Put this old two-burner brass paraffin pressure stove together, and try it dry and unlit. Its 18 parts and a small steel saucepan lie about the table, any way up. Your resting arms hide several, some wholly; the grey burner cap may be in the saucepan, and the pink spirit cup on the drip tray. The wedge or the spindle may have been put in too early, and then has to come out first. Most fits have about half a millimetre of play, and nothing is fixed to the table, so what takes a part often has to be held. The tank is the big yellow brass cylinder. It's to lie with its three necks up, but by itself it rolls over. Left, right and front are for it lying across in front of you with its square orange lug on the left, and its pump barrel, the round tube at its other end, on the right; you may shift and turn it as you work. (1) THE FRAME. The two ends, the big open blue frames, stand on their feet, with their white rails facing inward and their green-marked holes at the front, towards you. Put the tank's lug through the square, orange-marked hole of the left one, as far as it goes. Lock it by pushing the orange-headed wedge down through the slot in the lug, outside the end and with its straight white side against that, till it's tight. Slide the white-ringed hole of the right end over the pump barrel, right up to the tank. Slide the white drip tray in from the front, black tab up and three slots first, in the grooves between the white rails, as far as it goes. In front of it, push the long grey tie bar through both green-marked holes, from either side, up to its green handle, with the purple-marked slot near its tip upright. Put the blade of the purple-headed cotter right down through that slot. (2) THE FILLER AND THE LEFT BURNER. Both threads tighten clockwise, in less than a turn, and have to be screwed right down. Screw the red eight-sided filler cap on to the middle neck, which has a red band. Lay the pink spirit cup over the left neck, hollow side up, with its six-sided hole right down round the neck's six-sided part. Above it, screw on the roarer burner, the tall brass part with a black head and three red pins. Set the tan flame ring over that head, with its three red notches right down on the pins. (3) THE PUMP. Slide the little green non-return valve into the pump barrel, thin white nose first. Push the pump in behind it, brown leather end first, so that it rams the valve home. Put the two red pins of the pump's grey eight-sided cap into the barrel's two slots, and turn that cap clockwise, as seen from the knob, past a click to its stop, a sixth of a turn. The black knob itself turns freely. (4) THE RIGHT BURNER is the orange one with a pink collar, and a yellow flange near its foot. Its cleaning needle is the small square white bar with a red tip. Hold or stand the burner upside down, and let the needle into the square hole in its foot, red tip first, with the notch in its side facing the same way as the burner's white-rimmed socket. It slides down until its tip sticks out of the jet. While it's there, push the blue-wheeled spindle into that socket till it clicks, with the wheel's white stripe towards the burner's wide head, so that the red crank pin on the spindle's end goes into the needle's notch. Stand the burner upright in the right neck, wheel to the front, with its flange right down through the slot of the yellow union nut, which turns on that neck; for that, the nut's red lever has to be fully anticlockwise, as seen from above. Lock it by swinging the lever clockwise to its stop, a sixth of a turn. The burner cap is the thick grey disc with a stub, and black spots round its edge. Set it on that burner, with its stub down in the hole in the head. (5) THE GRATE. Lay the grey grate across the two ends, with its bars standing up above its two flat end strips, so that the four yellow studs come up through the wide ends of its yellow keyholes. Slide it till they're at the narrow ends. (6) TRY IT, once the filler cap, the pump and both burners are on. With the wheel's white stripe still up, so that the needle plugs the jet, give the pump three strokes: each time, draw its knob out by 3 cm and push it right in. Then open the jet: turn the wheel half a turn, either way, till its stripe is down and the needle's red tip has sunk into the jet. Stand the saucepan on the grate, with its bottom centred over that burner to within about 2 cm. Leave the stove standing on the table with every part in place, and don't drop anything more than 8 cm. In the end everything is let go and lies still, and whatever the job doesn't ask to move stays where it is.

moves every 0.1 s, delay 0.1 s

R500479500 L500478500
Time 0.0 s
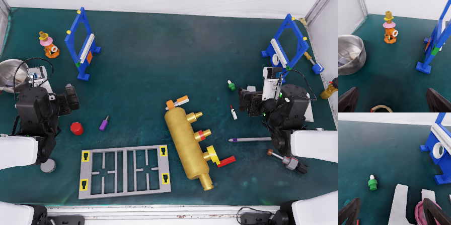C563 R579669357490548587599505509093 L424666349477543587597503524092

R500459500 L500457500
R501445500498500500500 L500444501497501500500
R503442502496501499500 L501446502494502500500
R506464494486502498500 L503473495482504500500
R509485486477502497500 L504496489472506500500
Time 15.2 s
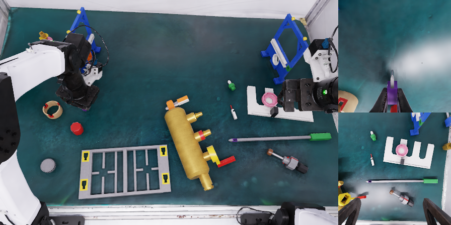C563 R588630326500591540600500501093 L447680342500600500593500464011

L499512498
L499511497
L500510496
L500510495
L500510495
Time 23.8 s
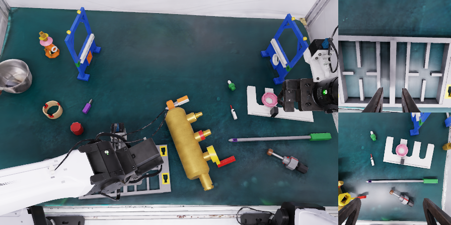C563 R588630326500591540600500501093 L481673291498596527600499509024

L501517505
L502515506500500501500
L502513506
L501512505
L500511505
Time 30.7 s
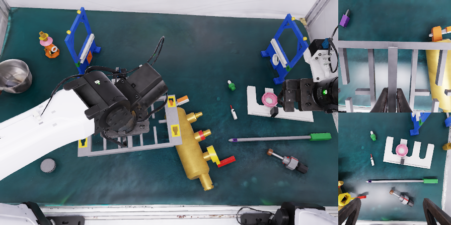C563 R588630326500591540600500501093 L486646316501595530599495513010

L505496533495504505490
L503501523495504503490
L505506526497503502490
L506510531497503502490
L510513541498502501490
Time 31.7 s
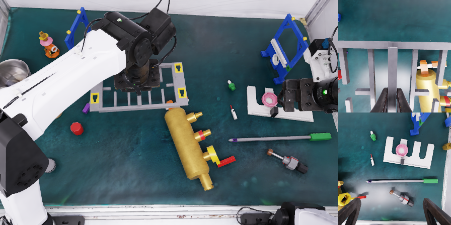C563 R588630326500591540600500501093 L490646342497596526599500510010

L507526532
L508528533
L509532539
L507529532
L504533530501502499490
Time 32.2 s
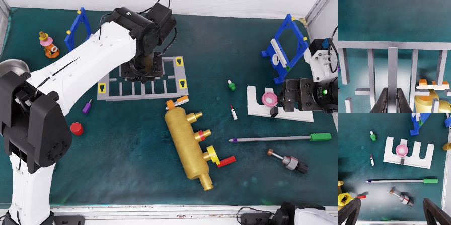C563 R588630326500591540600500501093 L491655354496597525599501510010

L504534530
L505537534502502498490
L505533530
L504532525
L504527522
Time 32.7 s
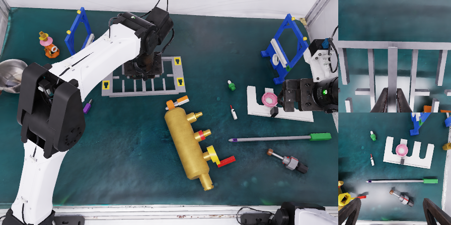C563 R588630326500591540600500501093 L491666363496597525600502509010

L505525521502501498490
L504524519
L503523516
L502520514
L502518513
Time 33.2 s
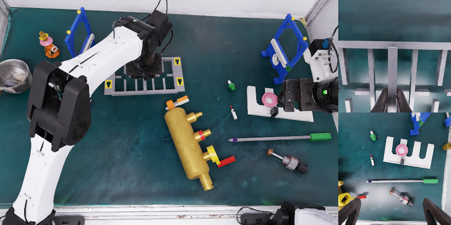C563 R588630326500591540600500501093 L491672368496597525600501509010

L502518512
L502518512
L502519512
L503517510
L503515509
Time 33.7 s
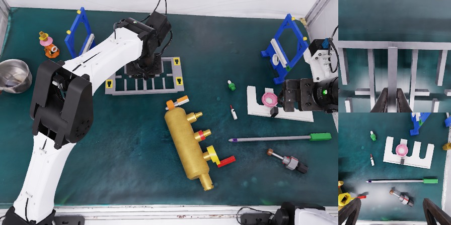C563 R588630326500591540600500501093 L491675370496597526600501509010

L502512507
L503511507
L502511506
L502511506
L501511505
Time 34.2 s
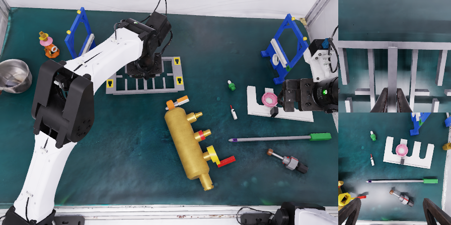C563 R588630326500591540600500501093 L491676371497596526600501509010

L501508503
L501503502
L501498501
L501497501
L501497500
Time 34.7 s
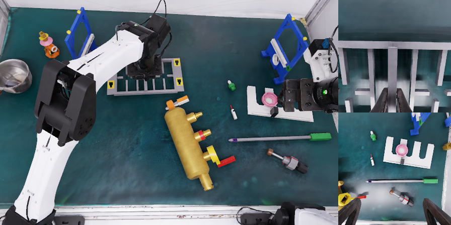C563 R588630326500591540600500501093 L491679372498597526600500509010

L500498500
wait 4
L500503499
L500506499
L500509499
L499512498
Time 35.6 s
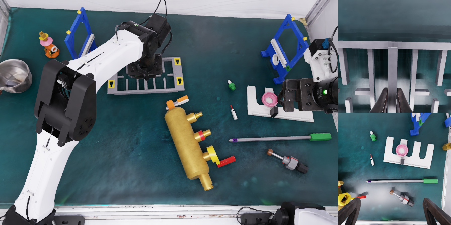C563 R588630326500591540600500501093 L492679373498596527600499509010

L499513497500500500490
L499513496
L499509497
L500503499
L499502498
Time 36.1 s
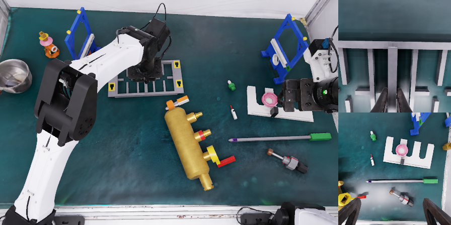C563 R588630326500591540600500501093 L491682372498596527600499509010

L499502498
L499502498
L499502498
L499502498
L499502498
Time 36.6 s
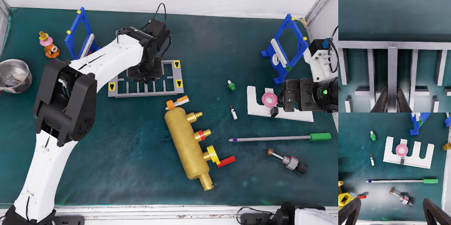C563 R588630326500591540600500501093 L491682372499596528600499508010

L499502498
L499502498
L499502498
L500502498
L499502498
L500501498
L500500499
L500499500
L500498500500500500490
L500498500500500500514
L500498501500500500514
L500498501500500500512
hold
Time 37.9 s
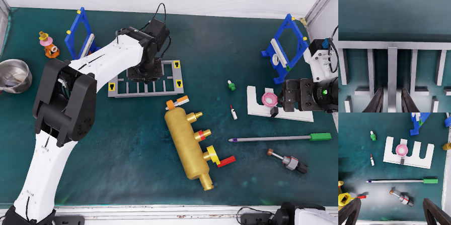C563 R588630326500591540600500501093 L491682372499596528600499508023

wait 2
L500493499
L501488498
L501476495
L502463492
L503464495
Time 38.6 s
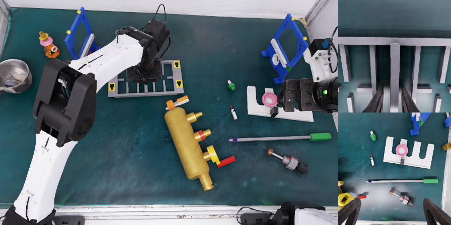C563 R588630326500591540600500501093 L491682370497597525600501508023

L504467500504500498500
L503475502504500498500
L503483502503500498500
L503485502503499498500
L504485502504499498500
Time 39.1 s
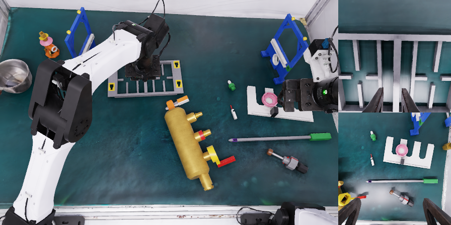C563 R588630326500591540600500501093 L490677369497597525600501508023

L504485503504500498500
L503488503503500498500
L503495502
L502501501
L502503501
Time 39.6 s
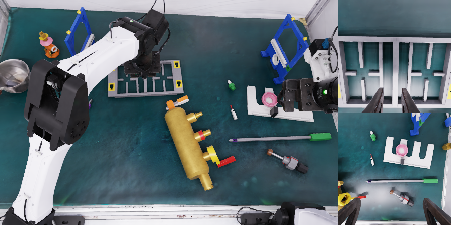C563 R588630326500591540600500501093 L490673370499596527600499508023

L502503501
L501503501
L500503501
L500503500
L500503500
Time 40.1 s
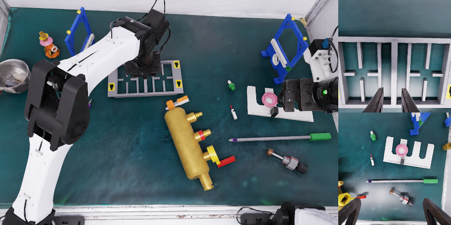C563 R588630326500591540600500501093 L491673370499596528600498508023

L500503499
L499503499
L499503499
R490506503497505505500 L500503499
R480512506495511510500 L499503499
R471517508492517514482 L499503499
R467518508492520516482 L499503499
R466518507492522516471 L499503499
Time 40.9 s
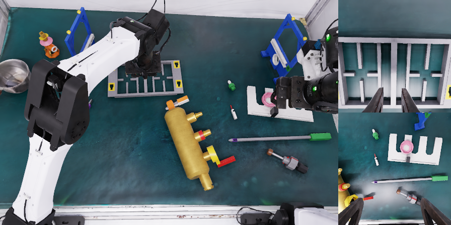C563 R583634327497594535599506492081 L491673370499596528600498508023

R466518506491524516481 L499503499
R464519504490524516475 L499503499
R464521503489525515485 L499502499
R464521500488525514492 L500502499
R464522498487526513500 L499502499
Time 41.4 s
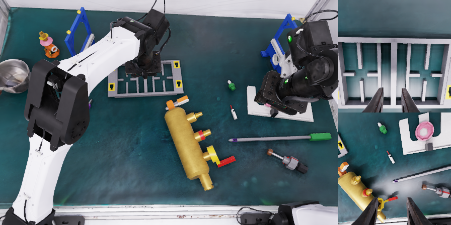C563 R570641329489596525592519465043 L491673370499596528600498508023

R464523496486526511500 L500502499
R465523494486526510500 L500502499
R465523491485526509500 L500502499
R466523490485527508500 L499502499
R467524488484527506500 L499502499
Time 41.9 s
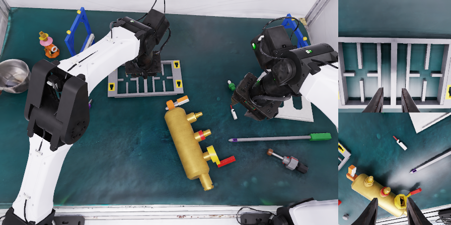C563 R556649327484598513575521438043 L491673370499596528600498508023

R467525486484527505500 L500502499
R470524484484526503500 L500502499
R475521484485523502500
R480518486487520501500 L499502499
R488513489491515501500 L499502499
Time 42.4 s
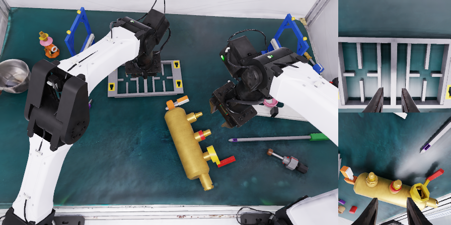C563 R544656323481598502554512417043 L491673370499596528600498508023

R490511489492512500500
R491511489492510499500
R491511489492509499500
R492511489492508499500
R493510490493507499500
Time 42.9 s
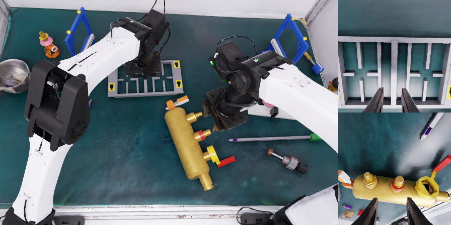C563 R540659321480598498542507409043 L491673370499596528600498508023

R493510489493506499500
R493510489493506498500
R495509489494505498500
R497508491495503498500
R500506492496502499500
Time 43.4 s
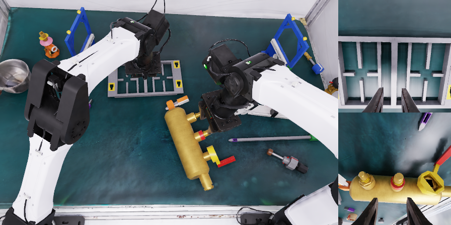C563 R537661319480598496535503407043 L491673370499596528600498508023

R501506492496501498500
R501506492496501498500
R501506492496500498500
R502505493496500498500
R502504494497500499500
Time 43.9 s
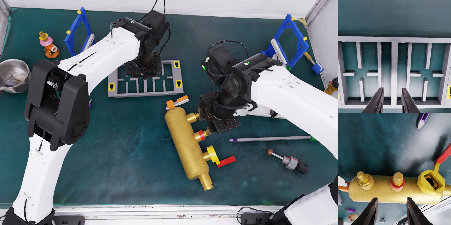C563 R537662319480598495534502406043 L491673370499596528600498508023

R502502495
R502501496
R501499498
hold
hold
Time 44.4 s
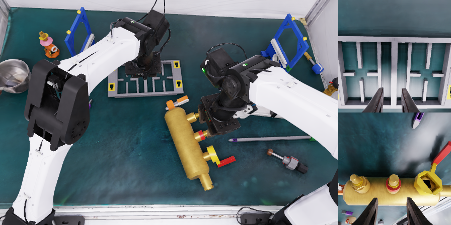C563 R537663317481598493534499406043 L491673370499596528600498508023

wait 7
R497506499
R495512498
R495512498
R494514501
R494514504
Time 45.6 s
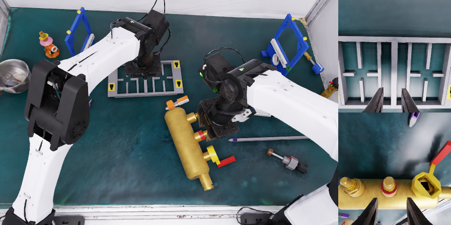C563 R537665316482598491534498406043 L491673370499596528600498508023

R494516504
R495515503
R495512504
R496512503
R496513503
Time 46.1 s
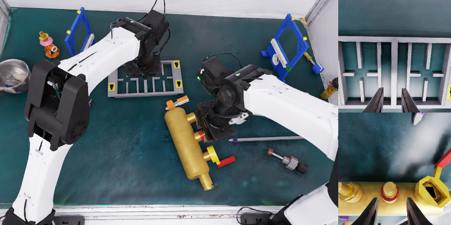C563 R536668316481598492534499406043 L491673370499596528600498508023

R496514502
R496514502
R497512503
R497510503
R498508502
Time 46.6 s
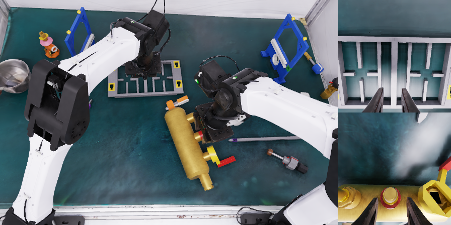C563 R535671316481598493534499406043 L491673370499596528600498508023

R498507502
R499507501
R499506502
R499505501499500500492
R499503501500500500492
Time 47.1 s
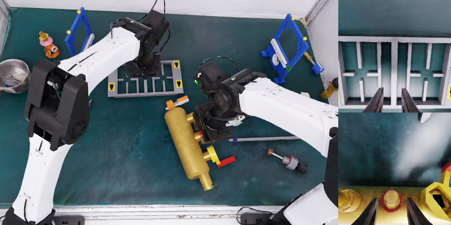C563 R535672316481598493534500406042 L491673370499596528600498508023

R499501501500500500495
hold
hold
hold
R500500500500500500464
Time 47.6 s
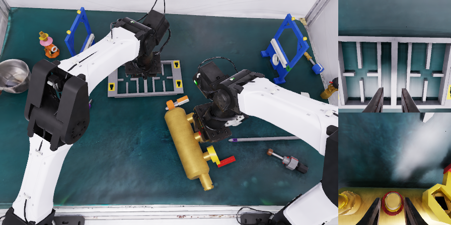C563 R534673316481598493534499406036 L491673370499596528600498508023

R500500500500500500464
R500500500500500500472
R500500500500500500472
R500500500500500500472
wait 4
R501488499501499500490 L486487487497493496522
R501476499502498499490 L472474474494487492522
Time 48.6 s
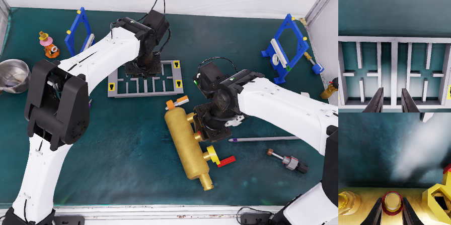C563 R534673316481598492534499406029 L491674370499596527600499509028

R502471498505494498490 L467464467493483489512
R502466497508490498490 L467447474498481486500
R500464498511488500490 L473447479500482486500
R499461501514486501490 L478456474498483487500
R498461503516484501490 L479465470495483487500
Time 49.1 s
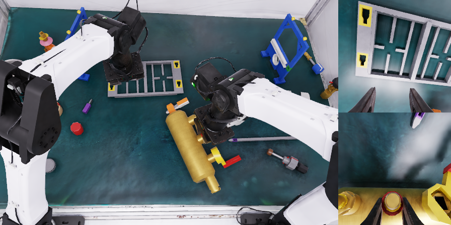C563 R536669314488599494541499409029 L479665358505598519596490527045

R498465504516485501490 L481471471494485489500
R498467504517484500490 L479470469494483488500
R499468505518484499490 L480468468494482487500
R499471505516486499490 L484472472495484489500
R500473506517485498490 L484471471495483488500
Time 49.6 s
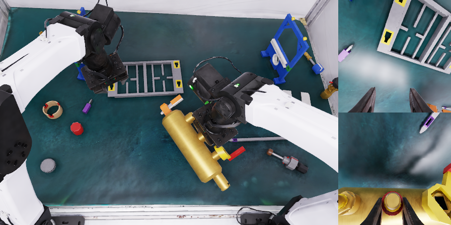C563 R536663313491599506558510419029 L470658347514598512587483547045

R500475507518483497490 L484472468494481487500
R498476509521481497490 L483474462491478486500
R495475512523480497490 L484472463491477485500
R491475517525480497490 L488474466491477484500
R488474522526480497490 L490478467490477484500
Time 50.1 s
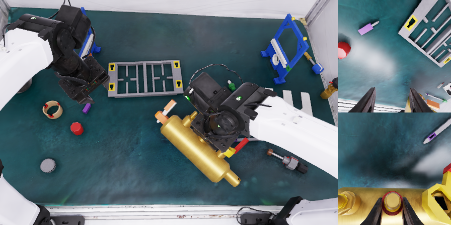C563 R536660312496598518575515436029 L463651336525596507570477568045

R485474525527481497490 L492481469489477484500
R483474527528481497490 L494483471489477484500
R480474528529482497490 L497485475489477484500
R477473529529482498490 L498486478489477484500
R473471531530483498490 L499488482489477483500
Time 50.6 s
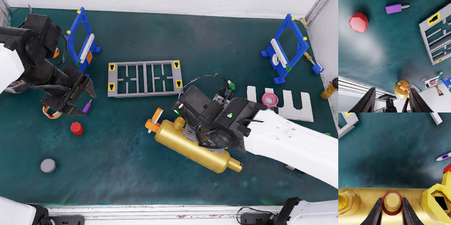C563 R532660314498593536590517461029 L459647326540592504543478587045

R469471533531484498490 L499490484489477483500
R465472534532485497490 L500493487489478483500
R462475535532485496490 L501495491490478483500
R458476534533487496490 L501498496491478482500
R456474533533487496490 L500501499491478482500
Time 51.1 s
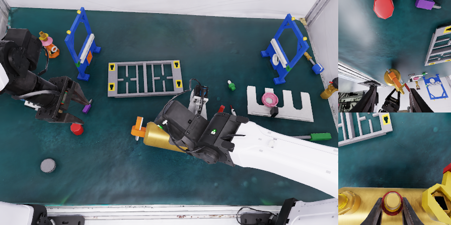C563 R522661318495584554598514489029 L457649321554584503514488598045

R452472532534489498490 L500503502492478483500
R453469531533491499490 L501503503493481484500
R459467529530495501490 L502501504495484486500
R464463527527498504490 L503496505498489490500
R466461526524500507490 L503493504500494493500
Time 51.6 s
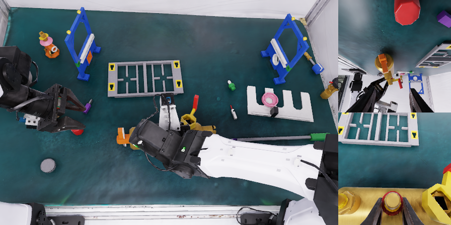C563 R509665322492571570599500511029 L455654320565576507490500599045

R468463523522500507490 L503492503501496495500
R472464520520500506490 L502492501501497496500
R477465518518501506490 L502493500500498496500
R480466517517502505490 L502493499500498497500
R481467517516502505490 L502493499500498497500
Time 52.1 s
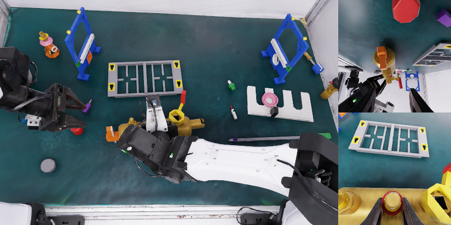C563 R501664324489563577599499516029 L456654321567573509486500599045

R482468516516502505490 L501494499
R482469515515502504490 L501495499
R486469515514502504490 L500498498
R489470514512503505490 L500499498
R492470514511503505490
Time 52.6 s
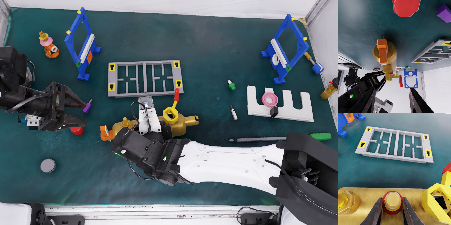C563 R497664325487558580598497517029 L456652322569572511485500599045

R493470513511503505490
R493470513511503505490
R493470513511504505490
R494471513510504506490
R494473512509504507490
